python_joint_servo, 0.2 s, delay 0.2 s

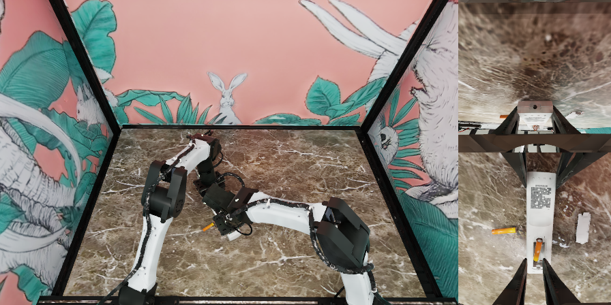R joints 59 117 89 -46 9 27, 253 64 54, 25 14 -96, 51 -86 1, 24. L joints -24 140 116 -81 16 -48, 365 119 18, -34 -18 -92, 50 -87 -2, 48. Camera -109 61 881, 63 0 -78, 1 -100 0
right.servo_j([1.038, 2.049, 1.546, -0.811, 0.154, 0.463])
right.gripper.move(0.024)
left.servo_j([-0.419, 2.441, 2.017, -1.417, 0.284, -0.842])
left.gripper.move(0.048)

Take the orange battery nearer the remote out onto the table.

right.servo_j([1.020, 2.113, 1.606, -0.815, 0.172, 0.549])
right.gripper.move(0.023)
left.servo_j([-0.413, 2.432, 2.005, -1.411, 0.284, -0.850])
left.gripper.move(0.030)
